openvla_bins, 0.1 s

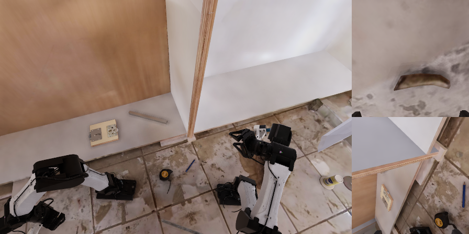R 253 98 774, -54 -16 82, 41 81 43, 60. L -555 458 816, -1 54 84, -92 -34 21, 85. Camera 992, 1 -54 -84

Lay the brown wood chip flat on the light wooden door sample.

128 128 128 128 128 128 161 124 133 135 128 131 131 232
